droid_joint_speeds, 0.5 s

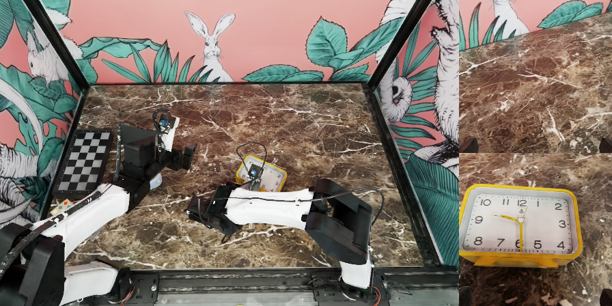R joints 68 114 77 -67 49 102, 235 -59 81, 64 -42 -64, -50 -87 8, 95. L joints -20 76 36 14 4 3, 369 156 162, 82 -38 -43, -43 -90 0, 95. Camera -83 20 836, 52 -1 -85, -1 -100 0

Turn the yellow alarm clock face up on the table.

[0.04, -0.16, 0.10, -0.20, -0.01, 0.03, 0.00, 0.00, 0.00, 0.00, 0.00, 0.00, 0.00, 0.00]
